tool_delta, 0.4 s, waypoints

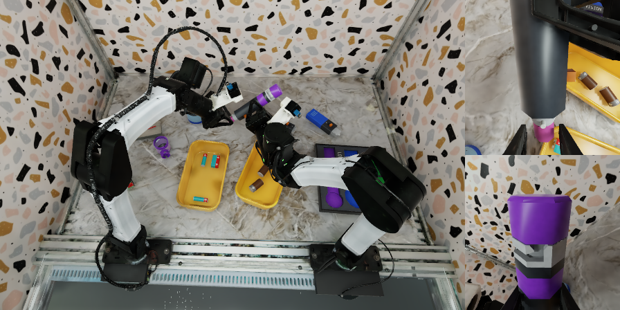R 60 617 524, -20 1 98, 55 83 10, 35. L -27 661 513, 68 72 15, 23 -1 -97, 31. Camera 842, -2 87 50, 100 2 0

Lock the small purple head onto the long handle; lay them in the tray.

R500500500500500500487 L481501476499492492507
